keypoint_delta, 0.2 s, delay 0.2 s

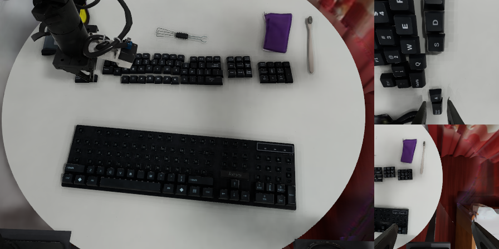R 349 240 243, -1 89 46, 100 3 -4, 92. L -219 503 358, -1 100 -2, -5 -2 -100, 24. Camera 535, -2 91 42, 100 2 0

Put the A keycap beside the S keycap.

R500500500500499500500499500 L500505499501501505500500496
